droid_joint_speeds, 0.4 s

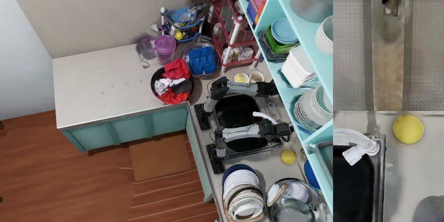R joints -12 79 103 -86 -6 -12, 283 -196 463, 48 1 -88, 3 -100 0, 92. L joints -15 96 88 6 -15 1, 525 55 550, 100 -1 -2, -1 -100 -2, 16. Camera -430 -580 1964, 10 42 -90, 97 -23 0

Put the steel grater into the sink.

[0.00, 0.00, 0.00, 0.00, 0.00, 0.00, 0.00, -0.01, 0.00, 0.18, -0.15, -0.03, 0.01, 1.00]
